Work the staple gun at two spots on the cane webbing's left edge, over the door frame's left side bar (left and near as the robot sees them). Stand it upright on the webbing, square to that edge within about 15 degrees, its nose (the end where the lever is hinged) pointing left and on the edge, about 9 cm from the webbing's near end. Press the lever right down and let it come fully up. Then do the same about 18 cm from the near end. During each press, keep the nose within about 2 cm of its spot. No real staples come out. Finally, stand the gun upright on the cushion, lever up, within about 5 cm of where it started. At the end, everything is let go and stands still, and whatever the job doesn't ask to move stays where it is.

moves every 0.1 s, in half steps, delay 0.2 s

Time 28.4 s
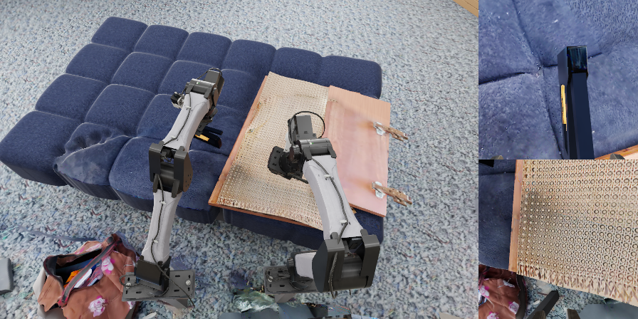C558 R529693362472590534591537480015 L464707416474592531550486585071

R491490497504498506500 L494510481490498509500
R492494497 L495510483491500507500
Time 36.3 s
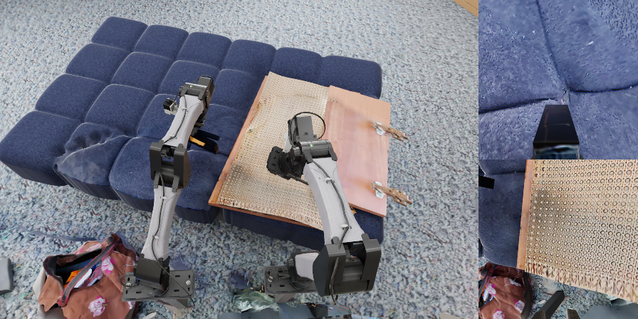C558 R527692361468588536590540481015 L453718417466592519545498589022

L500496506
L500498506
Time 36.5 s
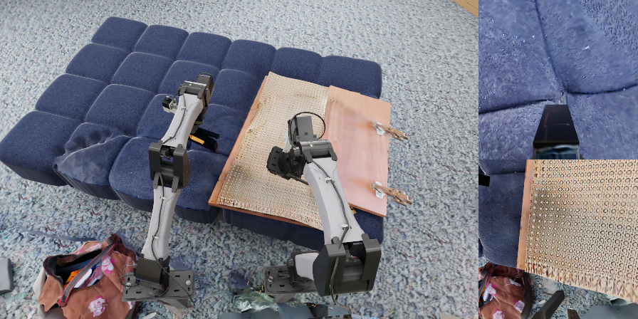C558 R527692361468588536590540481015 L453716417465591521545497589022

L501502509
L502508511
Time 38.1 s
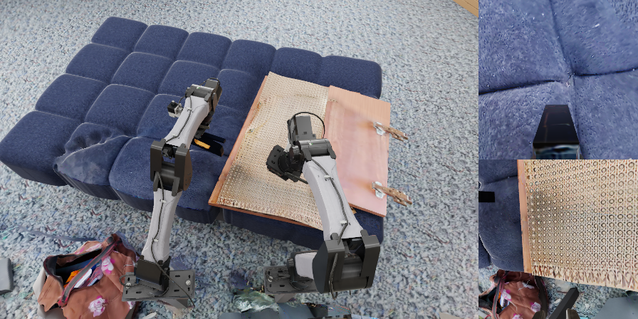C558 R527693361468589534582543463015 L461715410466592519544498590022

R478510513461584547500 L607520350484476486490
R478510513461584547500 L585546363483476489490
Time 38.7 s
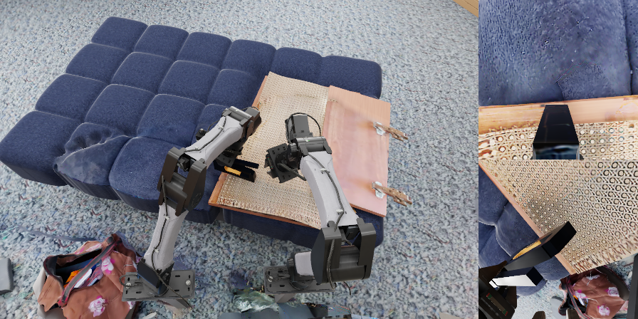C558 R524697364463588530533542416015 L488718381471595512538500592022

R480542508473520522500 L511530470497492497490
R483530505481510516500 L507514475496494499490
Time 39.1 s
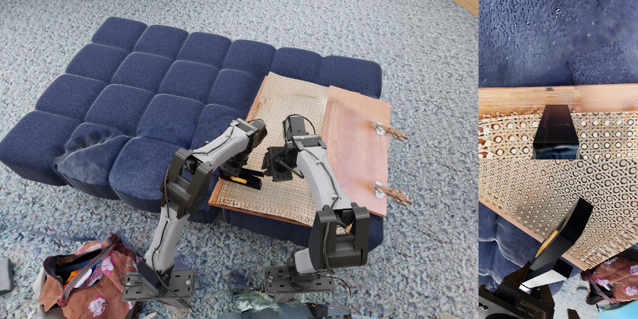C558 R522704365459588523514531406015 L492725378473595512534498594022

R492504499495502509500 L498502471491498501490
R492504497495502507500 L497502469490498503490
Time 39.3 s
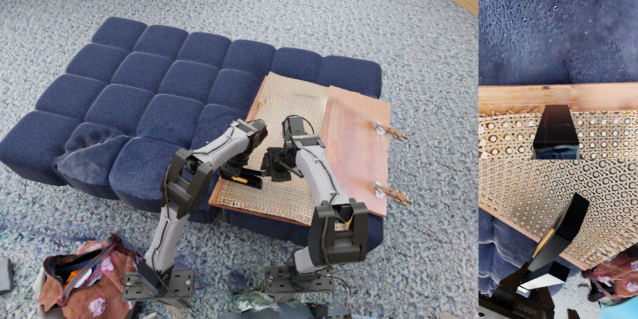C558 R522705366458588522512529405015 L492725378473596513534497594022

R493504495493500506500 L497502469490498503490
R493504495493500506500 L496502471490498503490
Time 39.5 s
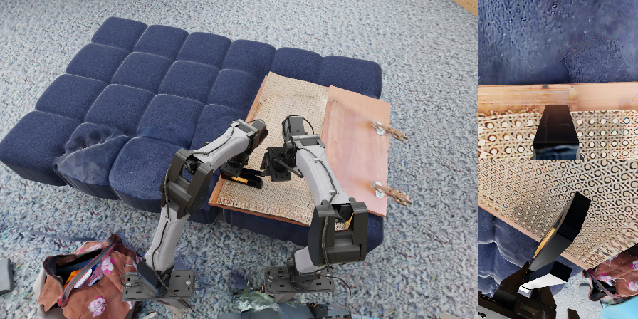C558 R522705366458588522512529405015 L492725378473596513534497594022

R493504495493500506500 L496502475490498503490
R496502494495500507500 L492502480490498503490
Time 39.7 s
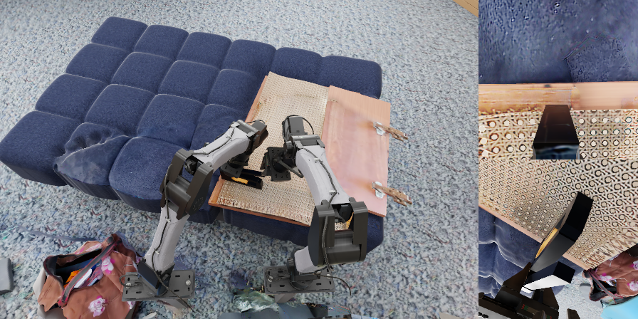C558 R522705366457588522511529405015 L493726377474596513533497594022

R498500495 L491500484492500504490
R500500496 L492500488494500504490
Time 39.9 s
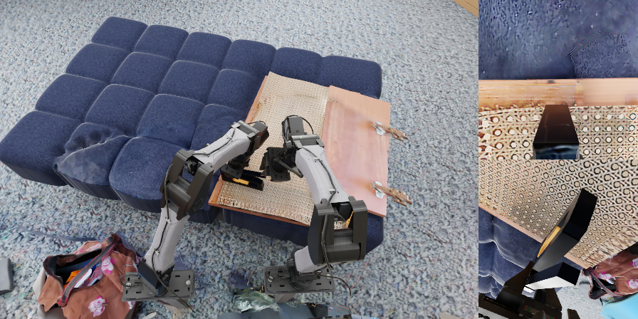C558 R521705366456588521511528405015 L493726376474596511533498594022

R498502495 L494500493
R500502496 L495500496
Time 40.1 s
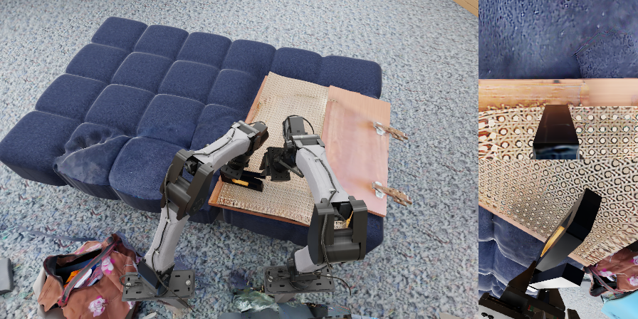C558 R521705366455587521510528405015 L493726375473596510533499594022

R500502496
hold
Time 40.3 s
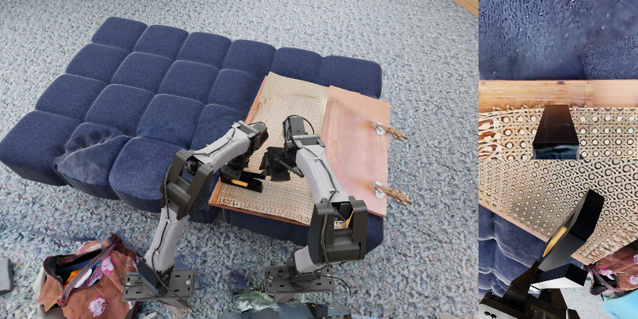C558 R521705366455587521510528405015 L492726374473596509533501595022

hold
hold
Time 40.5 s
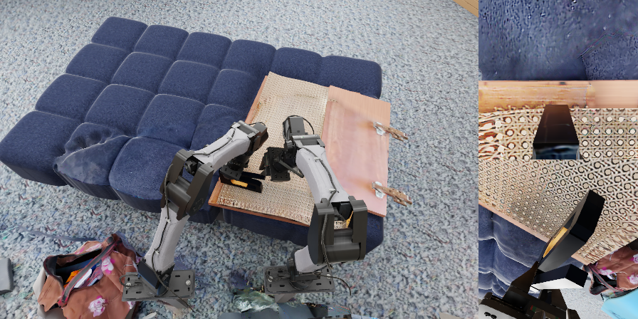C558 R521705366454587520510528405015 L492726374472596508533501595022

R502504501498500499500 L500508500
R502506501 L501516498
R507524498490500503500 L505532493497500503490
R510542495483500505500 L509546493495500502490
R515558493479500505500 L514548497
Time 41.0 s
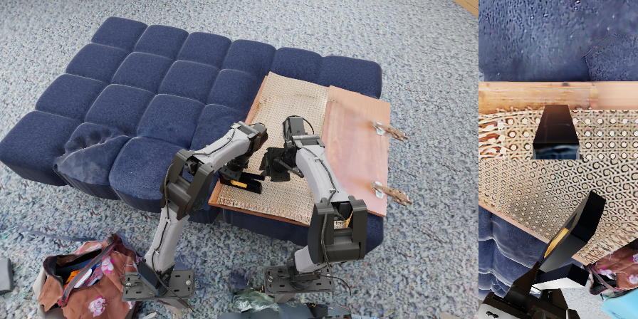C558 R521706366454587520510527404015 L491726373471596507533503594022

R515562488477498504500 L512556496495500502490
R518560487480496501500 L509556499
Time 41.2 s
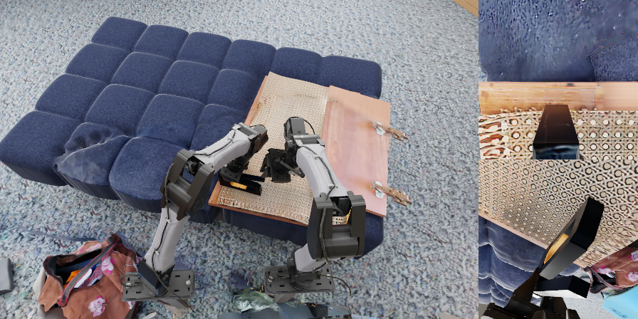C558 R522709365454587516508522403015 L492727372471595507533503594022

R521566484479496494500 L512550502497502503490
R516570487477494500500 L511546504
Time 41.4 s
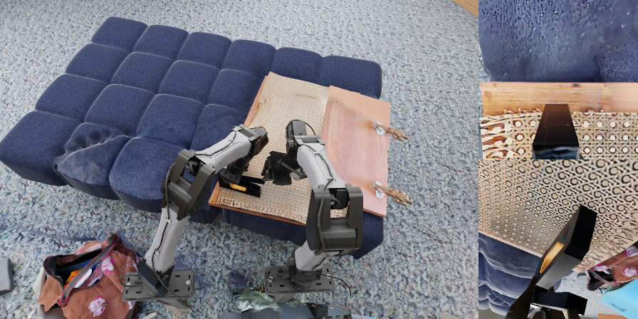C558 R523713365452587511507516402015 L491729371470595506532505595022

R512578490473494503500 L511546504497502503490
R513582488475492499500 L510548502
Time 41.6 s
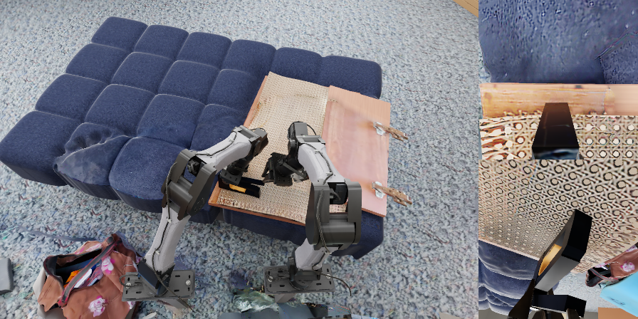C558 R524716365449586508506513401015 L491729371470595505532505595022

R514572486479492494500 L508550501495502502490
R517558483486490486500 L508552501494502504490
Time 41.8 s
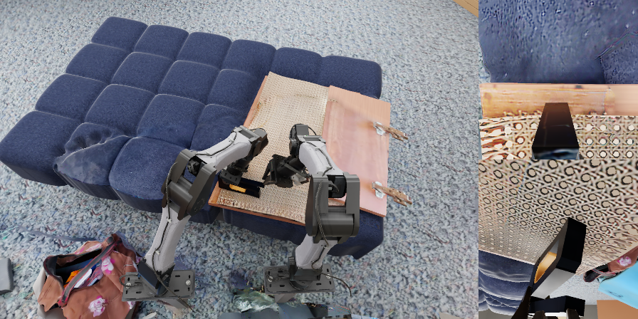C558 R524720364446584503505506400015 L491730371470595505532505595022

R521554478487490482500 L507554498494502504490
R525558473485490477500 L507556498492502504490
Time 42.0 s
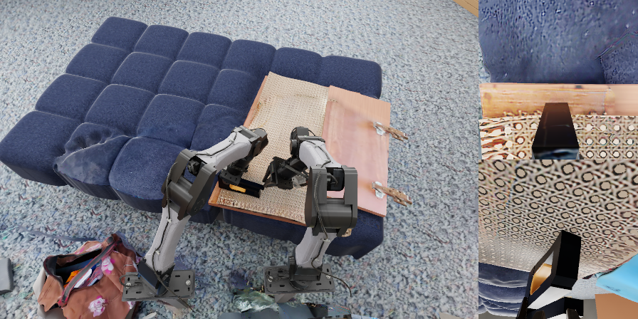C558 R525723364445584500505503400015 L491730371470595505532505595022

R529562468484490475500 L505558498492502505490
R535568464481490472500 L505556498492502505490
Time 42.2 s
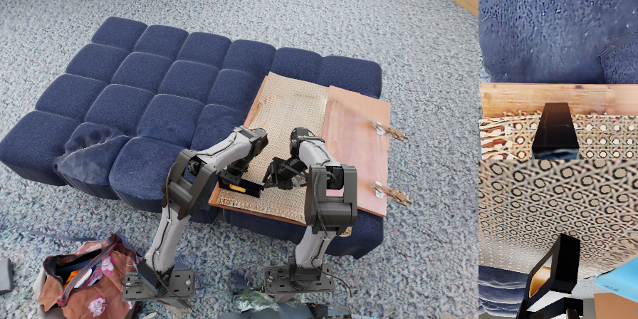C558 R525724364445583499505502400015 L491730371470595505532505595022

R539574459480490469500 L507556498492502504490
R541576453478488466500 L507552498494502504490
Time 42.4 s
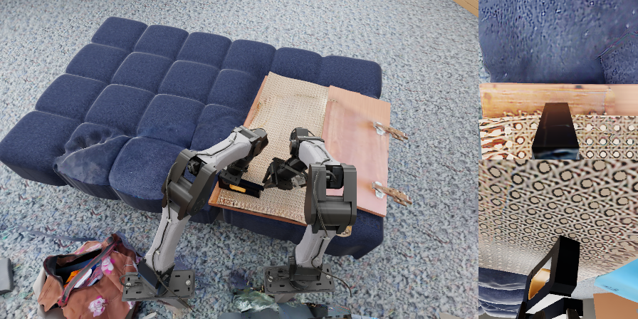C558 R525724364445584498505501400015 L491730371470595505532505595022

R544578450477488464500 L508550501494502504490
R539570453478488466500 L508548501495502502490
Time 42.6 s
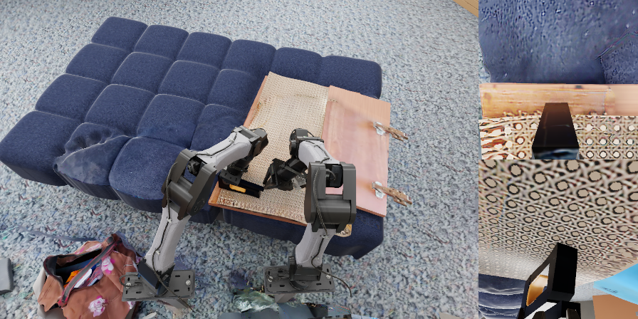C558 R526726363447585497506500400015 L491730371470595505532505595022

R527538474489490477500 L510546502
R504482506509492493500 L511544504
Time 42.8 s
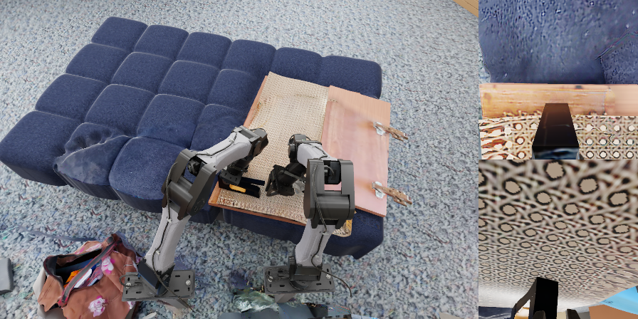C558 R529733359454588489507491401015 L491730371470595505532505595022

R485442522521494506500 L511540504497502501490
R470402536536496511500 L513538505
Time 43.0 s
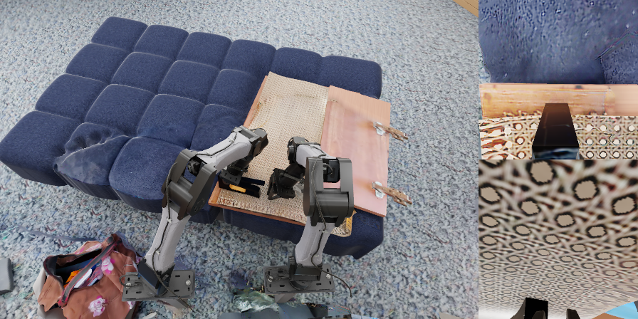C558 R530735358457589487507489401015 L491730371470595505532505595022

R457368548549496518500 L514536507
R466360539554496509500 L514534507500502500490
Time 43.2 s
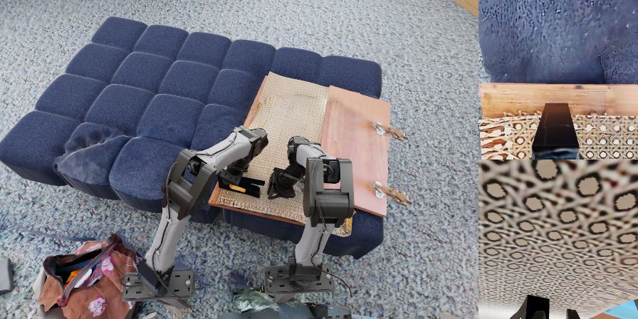C558 R529733358456589490507492401015 L491730371470595505532505595022

R481366527551498500500 L516530508
R506382513550498493500 L517524511
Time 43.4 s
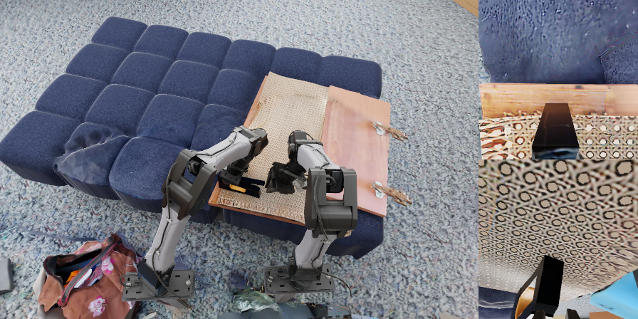C558 R527724361453588500508505400015 L491730371470595505532505595022

R523392508548500486500 L519518513501502498490
R530422528533500487500 L522498521503502497490
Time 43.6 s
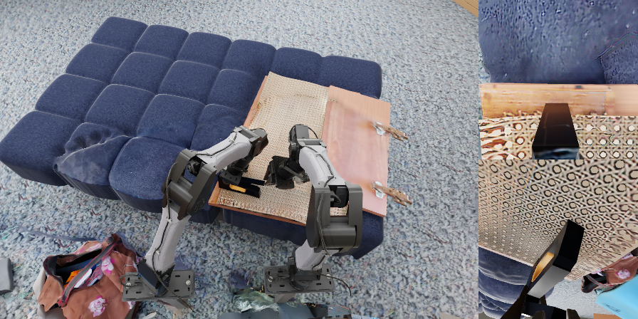C558 R525715363452587512509518402015 L491730371470595505532505595022

R531448548519500488500 L524480528504502495490
R533466572508500490500 L526470544506502496490
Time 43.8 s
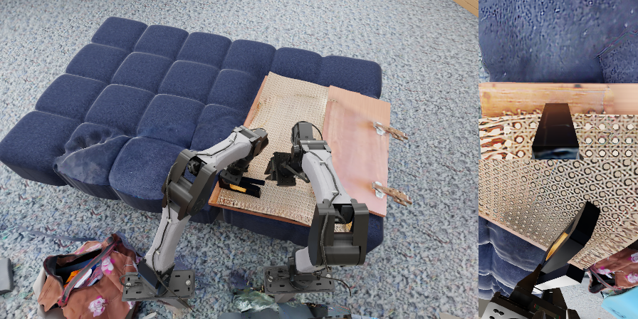C558 R525707364453585522509529405015 L492729371470595506532505595022

R530476581503498491500 L525468552503502497490
R528478581501496492500 L526492569500500500490
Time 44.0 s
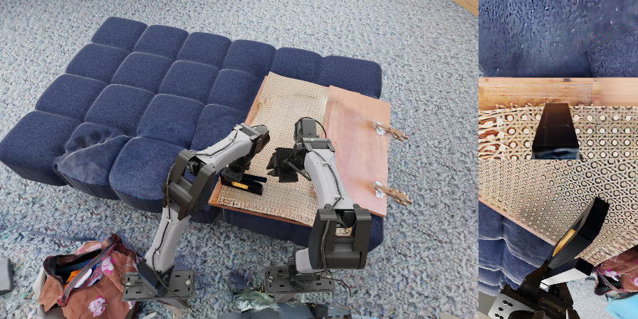C558 R527703367454585526508533406015 L494726374472596509532501595022

R525478577501496492500 L523520581497500503490
R519490563498496495500 L519548582494502504490
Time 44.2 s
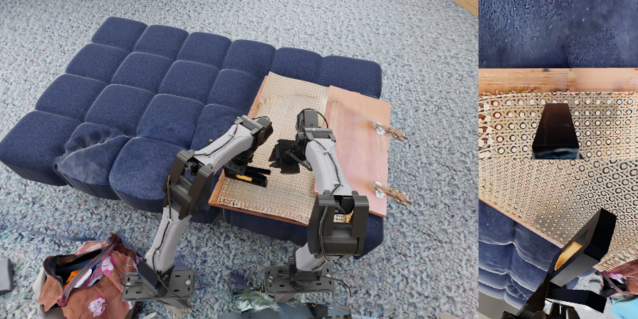C558 R529702374454585525508532406015 L497719378476596513532495594022

R510506547492496497500 L508560577493502506490
R502526524485496499500 L497562554493502508490
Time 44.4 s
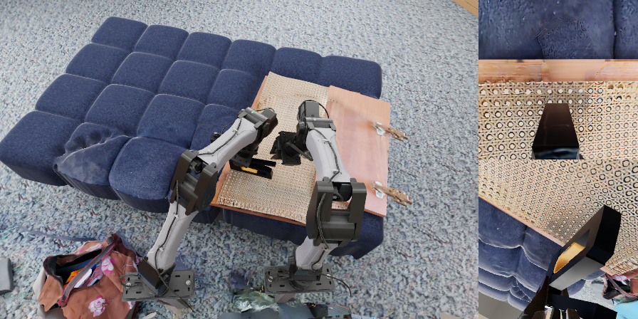C558 R530701380454585525508532406015 L501718385477596515532493594022

R497536514483496500500 L492560538493502508490
R495524507489496502500 L487552519493502508490
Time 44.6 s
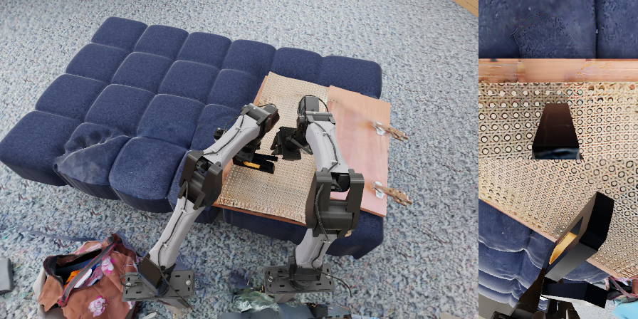C558 R531703384454586523508529405015 L503721391478596516532492594022

R495508507496496500500 L486544514493502508490
R496496505 L488534515496502505490
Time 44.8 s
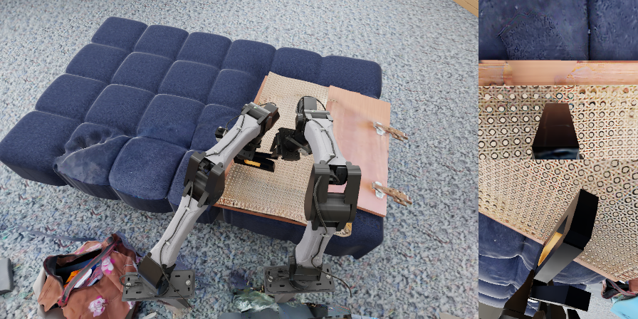C558 R531707385454587518508524403015 L504723393477596515532493595022

R498492506 L489530517
R498492506 L488530515
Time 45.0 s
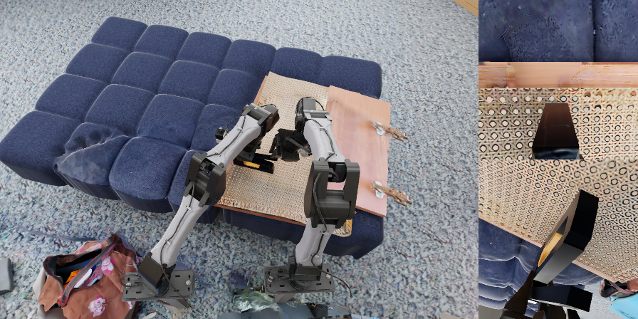C558 R530708385454587517508523403015 L503724393476596513532495595022

R498492506 L488532515
R498492506 L488530515
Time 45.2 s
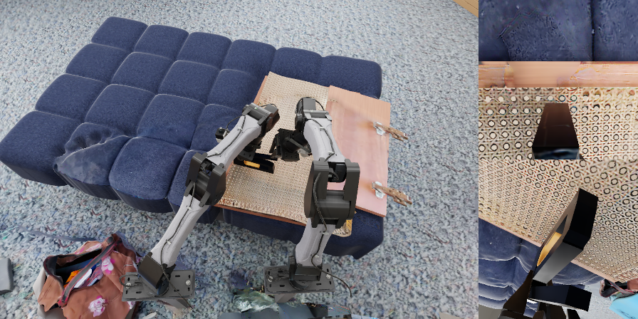C558 R530708385454587517508523403015 L504724393476596513532495595022

R500492506 L489530513
R501496503 L492524510
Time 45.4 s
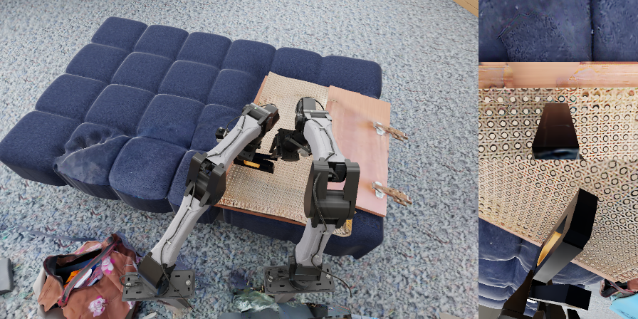C558 R530708385454587517508523403015 L503725393476596513532495594022

L498512506
L502502505
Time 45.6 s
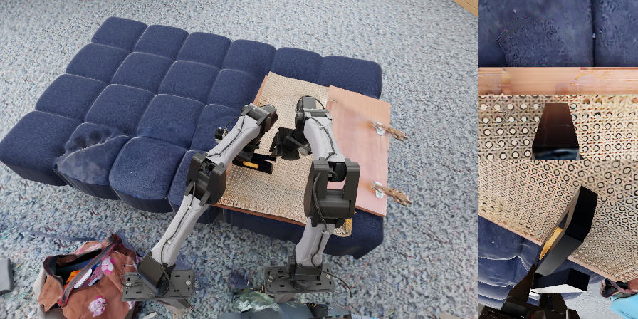C558 R530707386454587517508523403015 L502727394475596512532497595022

L504494506
L504494506
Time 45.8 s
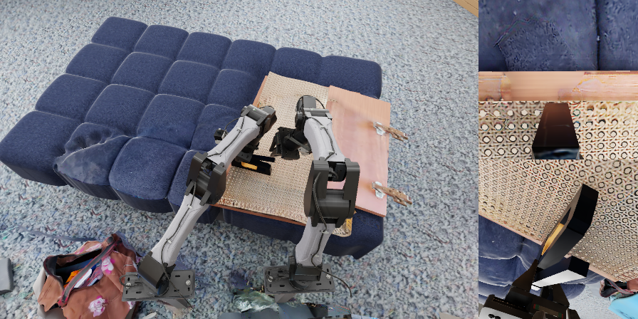C558 R530707385454587517509523403015 L502729394474596511532498595022

L504494506
L503498503
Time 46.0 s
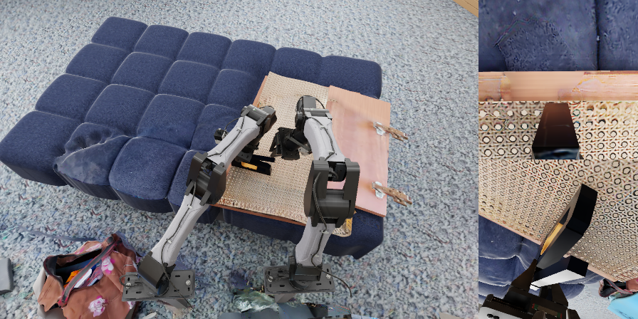C558 R530707385454587517509523403015 L502728394475596511533498595022

hold
hold
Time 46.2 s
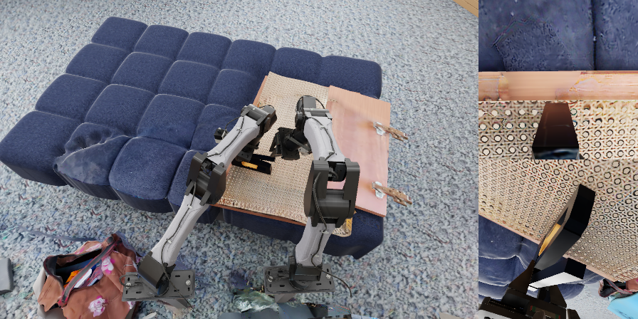C558 R530707385454587517509523403015 L502728394475596512533497594022

hold
R500504500497500501500 L500508500
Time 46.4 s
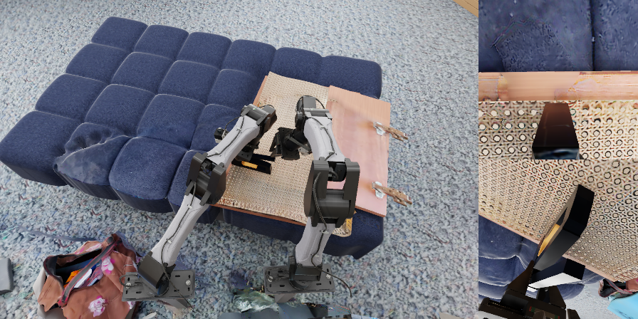C558 R530707385454587516509523403015 L502728395475596512533497594022

R500506500 L500516500497500501490
R500524500492500504500 L499530497495500502490
R501540498487500506500 L500538496494500504490
R502556494482500504500 L498542495492500505490
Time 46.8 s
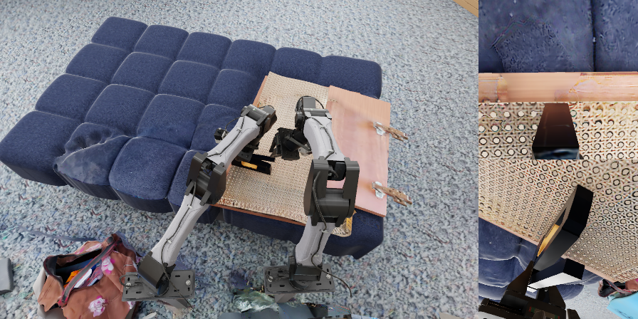C558 R530708385453587515509522403015 L502729395474596512533497594022

R505562491480500503500 L498544495492500505490
R513562488480500501500 L498536495492500504490
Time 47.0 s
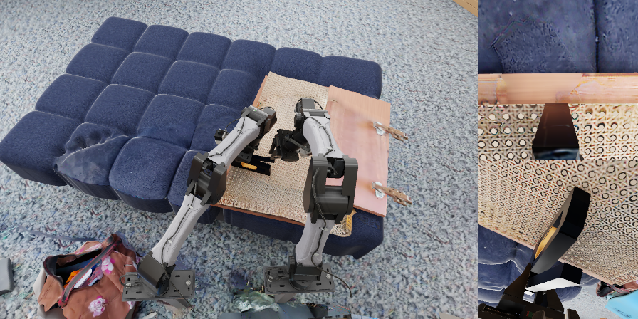C558 R530712385453588512509518402015 L501731394473596511533499594022

R518564485481502499500 L495536492492498504490
R518578487478500501500 L495538490492498504490
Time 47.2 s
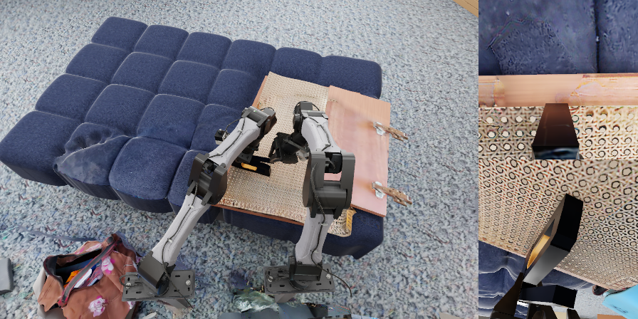C558 R530716385452587508509514401015 L502731395473596510534499594022

R516590491475500504500 L495540490492498505490
R518596485475498497500 L494542487492498505490
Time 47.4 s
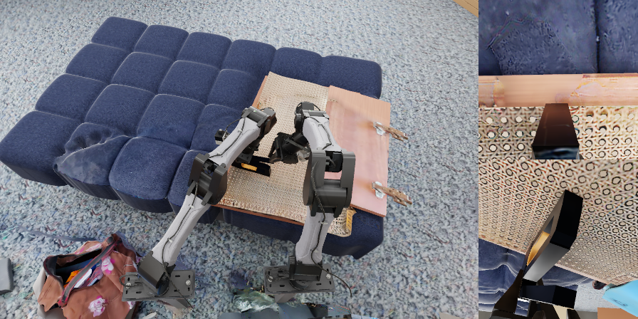C558 R530716385449586506508512401015 L502732395473596510534499594022

R520590482479496492500 L494544487492498505490
R521582478484496486500 L492548486489498507490
